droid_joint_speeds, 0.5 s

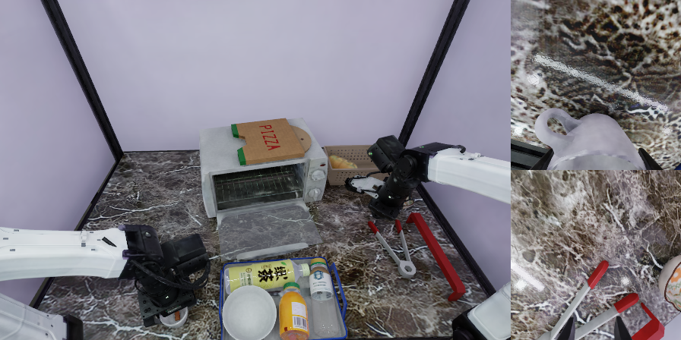R joints 22 90 67 -53 8 -32, 315 -312 108, 28 -4 -96, 74 -63 24, 28. L joints -64 80 45 -55 0 -88, 94 211 40, -1 0 -100, 42 -91 0, 61. Camera -159 22 684, 75 0 -66, -2 -100 -2

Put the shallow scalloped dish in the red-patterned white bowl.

[-0.38, 0.26, 0.19, 0.15, 0.00, 0.23, 0.71, 0.00, 0.00, 0.00, 0.00, 0.00, 0.00, 0.79]
